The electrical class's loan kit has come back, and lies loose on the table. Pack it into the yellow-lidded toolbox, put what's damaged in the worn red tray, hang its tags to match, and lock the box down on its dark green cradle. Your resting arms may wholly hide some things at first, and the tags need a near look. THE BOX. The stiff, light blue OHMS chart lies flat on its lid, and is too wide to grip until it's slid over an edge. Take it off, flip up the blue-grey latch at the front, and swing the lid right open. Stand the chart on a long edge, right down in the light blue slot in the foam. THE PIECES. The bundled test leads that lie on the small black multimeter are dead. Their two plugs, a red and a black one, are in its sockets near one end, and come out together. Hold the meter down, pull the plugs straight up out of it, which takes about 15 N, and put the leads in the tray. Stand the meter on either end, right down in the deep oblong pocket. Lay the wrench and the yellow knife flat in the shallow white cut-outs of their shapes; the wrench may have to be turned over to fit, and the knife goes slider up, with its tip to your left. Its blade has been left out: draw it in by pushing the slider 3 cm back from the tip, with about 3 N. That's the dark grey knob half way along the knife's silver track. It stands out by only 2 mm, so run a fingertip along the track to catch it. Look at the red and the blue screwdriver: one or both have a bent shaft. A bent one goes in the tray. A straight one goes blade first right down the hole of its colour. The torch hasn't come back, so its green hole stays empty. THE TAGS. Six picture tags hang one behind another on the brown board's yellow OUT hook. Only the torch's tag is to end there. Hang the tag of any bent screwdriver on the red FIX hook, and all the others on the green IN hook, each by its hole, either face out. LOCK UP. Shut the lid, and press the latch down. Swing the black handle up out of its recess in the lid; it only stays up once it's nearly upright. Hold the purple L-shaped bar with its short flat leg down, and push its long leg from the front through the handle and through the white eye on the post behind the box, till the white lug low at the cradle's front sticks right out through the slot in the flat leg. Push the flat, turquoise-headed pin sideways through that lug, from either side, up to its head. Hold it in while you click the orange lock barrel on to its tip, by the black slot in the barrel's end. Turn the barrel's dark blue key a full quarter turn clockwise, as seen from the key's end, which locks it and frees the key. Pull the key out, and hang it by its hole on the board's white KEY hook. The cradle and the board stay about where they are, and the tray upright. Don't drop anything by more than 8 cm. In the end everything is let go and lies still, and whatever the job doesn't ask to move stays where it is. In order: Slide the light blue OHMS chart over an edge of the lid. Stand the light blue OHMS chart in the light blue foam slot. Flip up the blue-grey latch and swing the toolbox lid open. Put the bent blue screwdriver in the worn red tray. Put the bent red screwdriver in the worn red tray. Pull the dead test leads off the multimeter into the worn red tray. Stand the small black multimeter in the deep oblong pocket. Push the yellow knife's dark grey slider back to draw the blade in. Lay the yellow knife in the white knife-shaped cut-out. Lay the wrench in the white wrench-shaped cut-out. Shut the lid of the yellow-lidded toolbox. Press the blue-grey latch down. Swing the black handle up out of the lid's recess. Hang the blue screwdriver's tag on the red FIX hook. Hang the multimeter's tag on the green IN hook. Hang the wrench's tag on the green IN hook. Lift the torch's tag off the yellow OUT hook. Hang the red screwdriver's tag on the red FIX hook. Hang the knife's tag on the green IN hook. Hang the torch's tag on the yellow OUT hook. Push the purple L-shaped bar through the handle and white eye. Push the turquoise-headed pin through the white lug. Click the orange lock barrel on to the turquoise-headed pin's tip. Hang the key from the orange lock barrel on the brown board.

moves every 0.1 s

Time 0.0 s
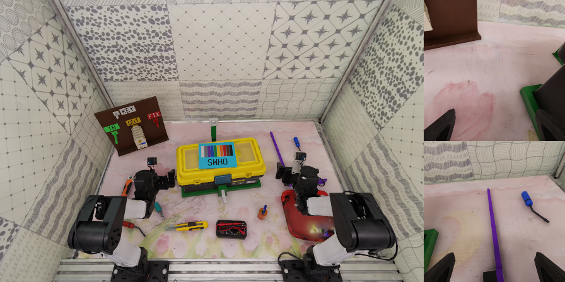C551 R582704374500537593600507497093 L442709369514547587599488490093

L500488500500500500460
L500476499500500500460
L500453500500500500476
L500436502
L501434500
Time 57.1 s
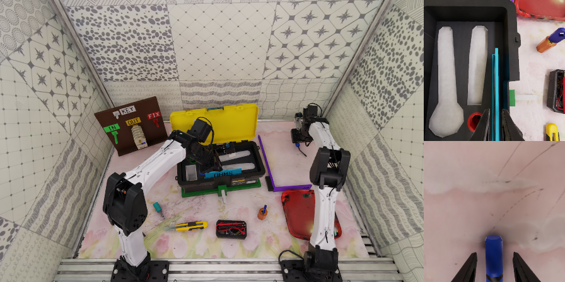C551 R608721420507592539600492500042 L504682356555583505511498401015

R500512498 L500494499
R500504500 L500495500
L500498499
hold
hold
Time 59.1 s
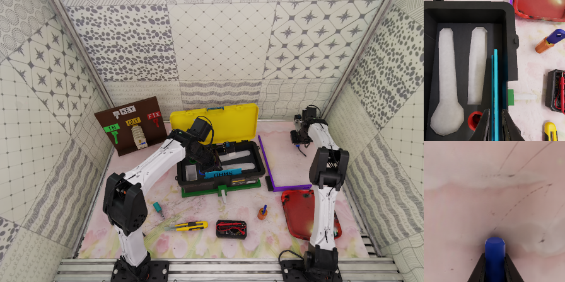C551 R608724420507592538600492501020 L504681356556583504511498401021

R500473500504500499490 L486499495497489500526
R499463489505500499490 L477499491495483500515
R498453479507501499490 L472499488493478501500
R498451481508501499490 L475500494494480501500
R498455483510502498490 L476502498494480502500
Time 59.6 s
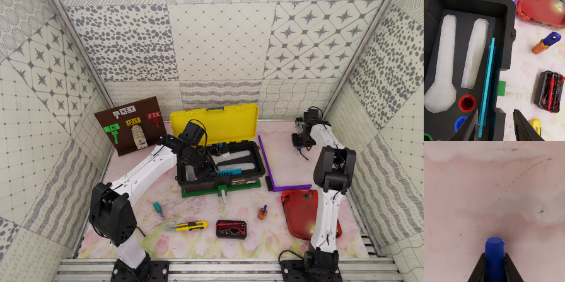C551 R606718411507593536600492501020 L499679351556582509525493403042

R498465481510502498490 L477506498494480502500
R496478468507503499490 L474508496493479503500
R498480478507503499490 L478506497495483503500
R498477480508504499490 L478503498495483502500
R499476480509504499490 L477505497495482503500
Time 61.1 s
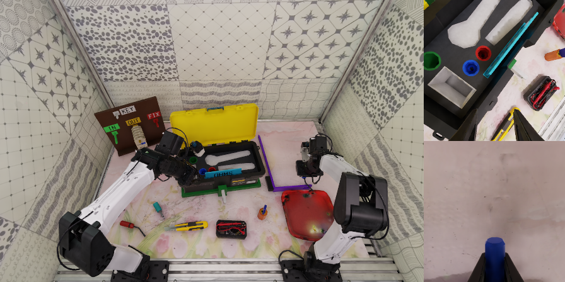C551 R600715368508593535600493494020 L481677344547585522570479431042

R499486475506504499490 L476509492493483504500
R498488472506504499490 L474510492492482504500
R497491462504505499490 L471511490491480504500
R499490473504504499490 L475510491492484504500
R499490474504504499490 L475511491492483504500
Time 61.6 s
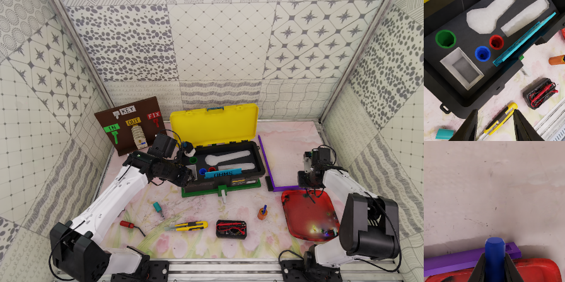C551 R598713355510592537599493491020 L475676342543587525580476445042

R497493468503504499490 L474512490492482504500
R496495458502505499490 L471513489492480504500
R498494468502505499490 L475511490493484504500
R498498469501505500490 L472512489492481504500
R497504465500505500490 L468514488490477504500
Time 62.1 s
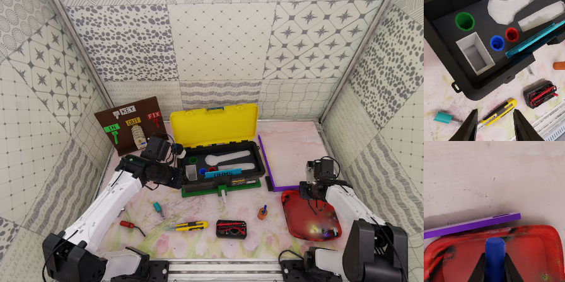C551 R596713342511592537599493488020 L468676339539588527588473461042

R497505469500504500490 L471515489491480504500
R499510479501503500490 L469515487490478504500
R501515491502503500490 L467517486490476504500
R501523496 L461520483488472504500
R501525502503502499490 L459521482488470504500
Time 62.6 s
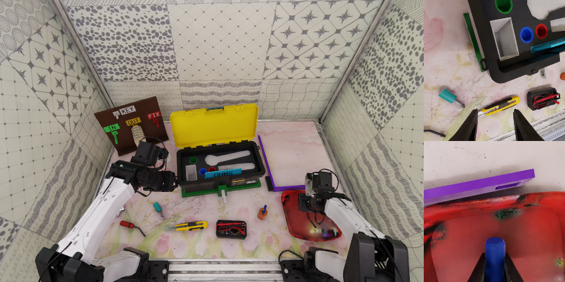C551 R595720333511594533599493486020 L458679336531591528595471487042

R502515507504502499490 L459523482487470504500
R503504510506502499490 L460525481487470504500
R503500506504502499490 L460527481487470504500
R502501502503502499490 L460528480487470504500
R502501501 L460529480487470504500
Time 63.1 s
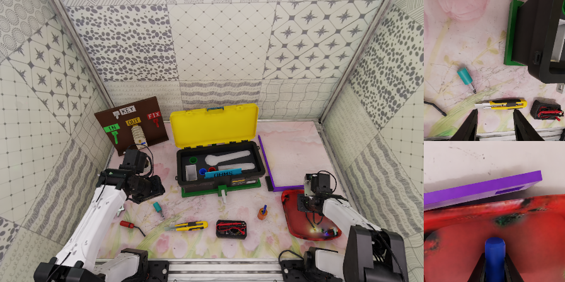C551 R595723335512592536599493486020 L446685331522594526593472523042

R502501500 L461530479487471504500
R502501499 L462530479487471504500
R501501499 L462530479488471504500
R501501498 L462529479488471504500
R501501498 L462529478488471504500
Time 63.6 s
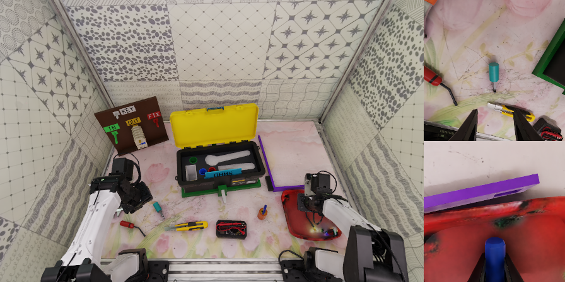C551 R596723335512592537599493485020 L433693326514597520579477556042

R501501498 L462528479488472504500
R501501498 L463529480488472504500
R501501498 L463529479487472504500
R501501498 L465530479487473504500
R501501498 L473523482489480504500
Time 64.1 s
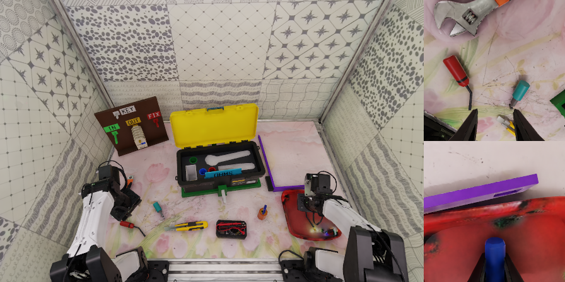C551 R596723335512592538599493485020 L420701322507599514556484581042

R500501498 L477521483490483504500
R500501498 L479519484491484503500
R500501498 L479520482490484503500
R501501498 L481519482490485503500
R501501498 L485517483491488503500
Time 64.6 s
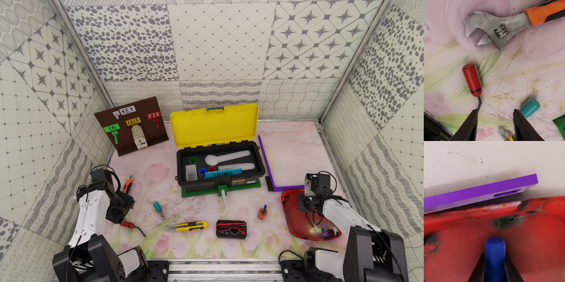C551 R596723335512592538599493484020 L414705320504599511542489590042

R501501498 L487516483491489503500
R501501498 L488515483491490502500
R501501498 L489515483491490502500
R500501498 L489515483491490502500
R500501498 L491514483491491502500
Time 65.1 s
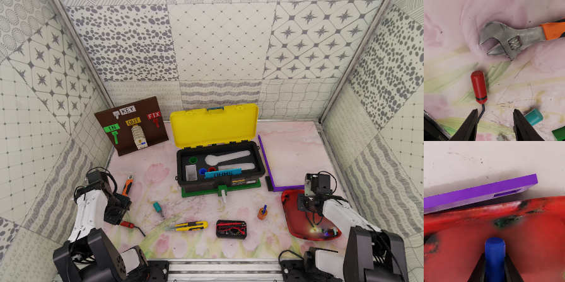C551 R596723335513592538598493484020 L410707319503600509534491594042

R500501498 L493513484492493502500
R501501498 L495511484492495502500
R501502498 L497510484492496502500
R501501498 L497510484492496501500
R501502498 L497510485492496501500
R500501498 L498510485492496501500
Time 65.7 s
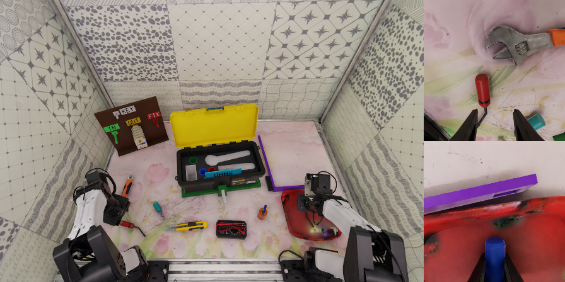C551 R596723335513592538598493484020 L409709318502600506531494595042

R500501498 L499508487494497501500
R500501498 L499504491496498501500
R501501498 L499502494
R501501498 L500500497
R501501498 L501500498
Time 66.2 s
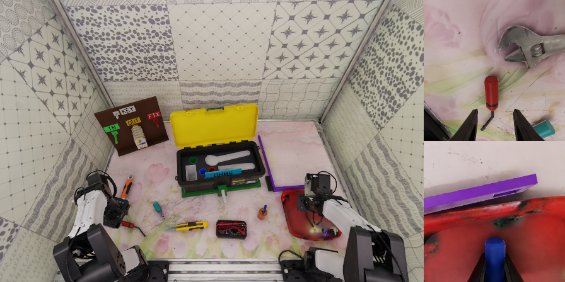C551 R596723335513592538598493484020 L408710316500600502529498596042

R500501498 L502500498
R500501498
R501501498
R501501498
R500501498
R500501498
R501502498499500500516 L502510499500499500500
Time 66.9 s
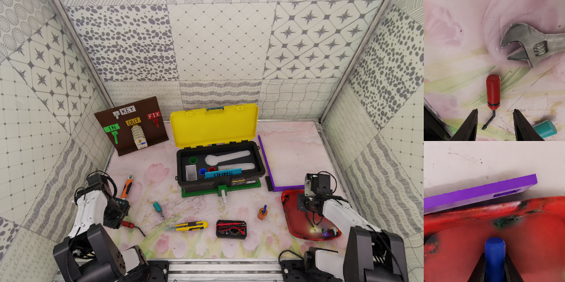C551 R596723335513592538598493484020 L409711315501600501529499596042

R501501498499500500516 L504520498500498500500
R500491498499500500514 L504525499501497500500
R498483499 L500521504502497501500
R498477499 L497516508504498502500
R499477503 L496510510504499502500
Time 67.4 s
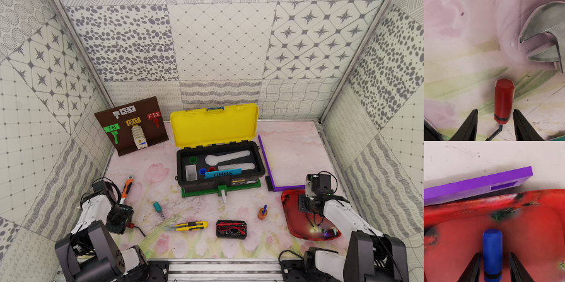C551 R596721333514592536598492484034 L411719312502600499525501597042

R500476505 L497508509503499501500
R499479504 L497507508
R499479504 L498507507
R499478506 L498507506
R499479506 L498506506
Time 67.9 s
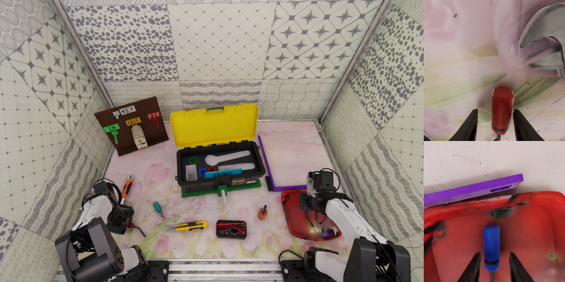C551 R596716333513593535598492484034 L410721313502600500525500597042

R499479506 L499506506
R499479506 L499506505
R499481506 L499505505
R499484506 L499504505
R500486506 L499502505
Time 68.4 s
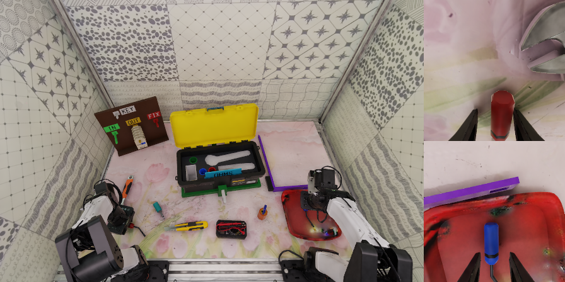C551 R596714333513593534598492484034 L410722313502600500525500597042

R500487506503499500500 L499502505
R500487507504499500500 L499502504
R499488507504499500500 L499501504
R499493504 L500501503
R499498502 L500501503
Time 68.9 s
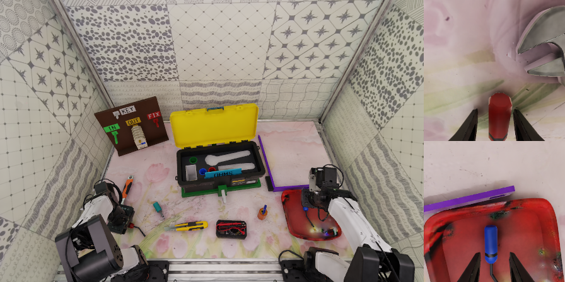C551 R596710334514592537598492484034 L410723314501600501525499597042

L500500502
hold
hold
hold
L500500501501501500460
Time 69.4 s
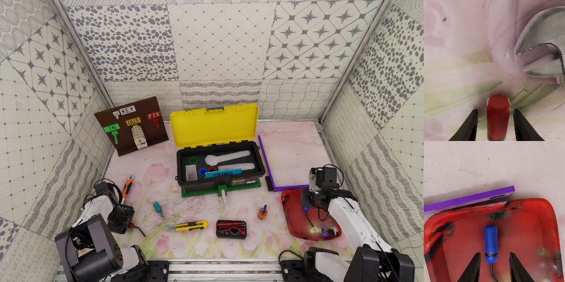C551 R596710334514592537598492484034 L410723314501600501525499597031

L500500500501500500460
L500500500500500500479
L500499500500501501481
L500500500500501501481
L500499500500500501481
hold
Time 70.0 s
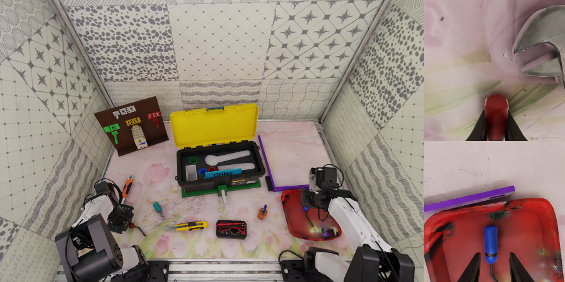C551 R596710334514592537598492484034 L410723314502600501525498597019

hold
hold
hold
hold
hold
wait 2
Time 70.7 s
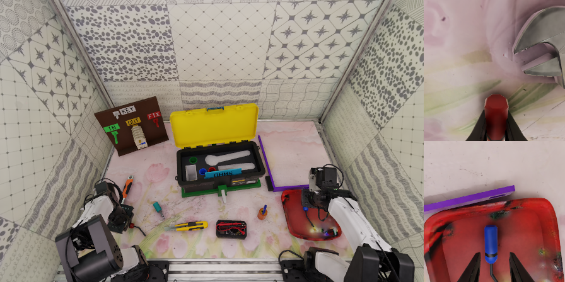C551 R596711334514592537598492484034 L410723314501600501525498597019

hold
R507493493499496501500 L500488499
R514487487497493501500 L500475499
R525476475495488502500 L511461500501503498490
R528469465493482503500 L521453501502505497490
